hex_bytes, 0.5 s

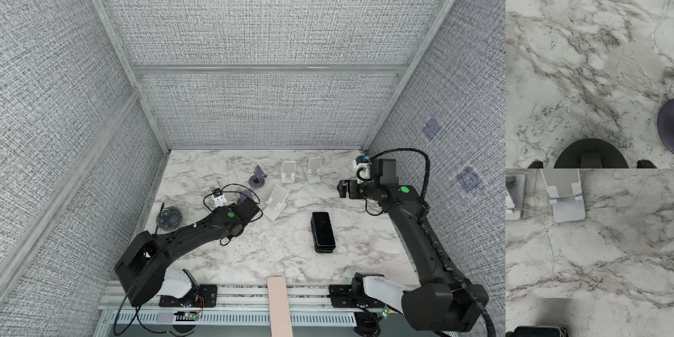R 370 654 449, -2 77 64, 100 0 3, 98. L -130 752 402, -38 65 66, 87 1 49, 56. Camera 876, -1 77 64, 100 1 0

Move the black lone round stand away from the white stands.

7FE8007FE8007FF8000107B77E68118037B2828D6C
